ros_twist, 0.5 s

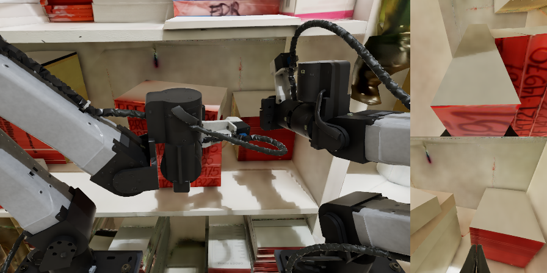R 277 -138 216, 95 24 -20, 25 -97 0, 3. L 210 39 227, 100 1 0, 0 6 -100, 34. Camera -244 3 424, 87 0 -49, 0 -100 -1

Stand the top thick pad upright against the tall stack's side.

right_twist: {linear: {x: 0.000, y: 0.000, z: 0.000}, angular: {x: 0.00, y: 0.00, z: 0.00}}
right_gripper: {position: 0.004}
left_twist: {linear: {x: 0.000, y: 0.001, z: 0.000}, angular: {x: 0.01, y: 0.01, z: 0.01}}
left_gripper: {position: 0.000}
